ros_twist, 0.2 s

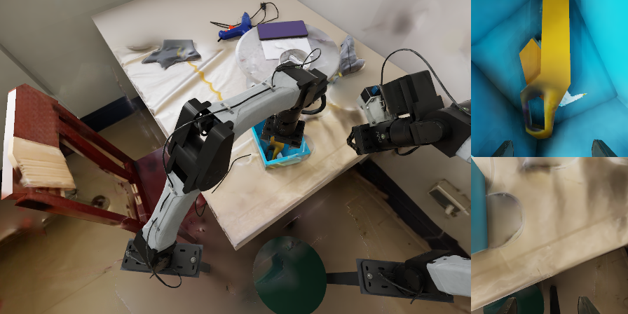R 311 -189 149, 44 12 -89, 28 -96 0, 48. L 329 7 79, 1 1 -100, -21 -98 -1, 61. Camera -29 85 658, 46 7 -88, 9 -100 -4

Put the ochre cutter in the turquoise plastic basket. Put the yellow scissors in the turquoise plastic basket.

right_twist: {linear: {x: 0.000, y: 0.000, z: 0.000}, angular: {x: 0.00, y: 0.00, z: 0.00}}
right_gripper: {position: 0.048}
left_twist: {linear: {x: 0.002, y: 0.000, z: 0.063}, angular: {x: -0.06, y: -0.18, z: -0.03}}
left_gripper: {position: 0.062}
